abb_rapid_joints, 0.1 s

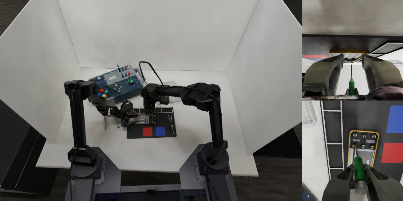R joints 43 25 12 -2 54 136, 304 -3 97, -1 -1 -100, -100 2 1, 13. L joints -9 36 42 84 -50 -15, 301 72 18, 8 -78 -62, 100 8 2, 34. Camera -193 10 961, 55 -3 -84, -5 -100 0
T_ROB_R: MoveAbsJ [42.9,25.5,12.4,-2.0,53.5,135.8], vmax, fine, tool0;
T_ROB_R: g_MoveTo 12.8;
T_ROB_L: MoveAbsJ [-9.1,36.2,41.6,84.4,-49.6,-14.6], vmax, fine, tool0;
T_ROB_L: g_MoveTo 33.6;

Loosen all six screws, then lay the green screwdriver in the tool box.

T_ROB_R: MoveAbsJ [42.6,25.9,11.4,-2.0,53.6,148.5], vmax, fine, tool0;
T_ROB_R: g_MoveTo 0.0;
T_ROB_L: MoveAbsJ [-8.9,36.9,41.6,84.9,-48.3,-14.3], vmax, fine, tool0;
T_ROB_L: g_MoveTo 34.1;
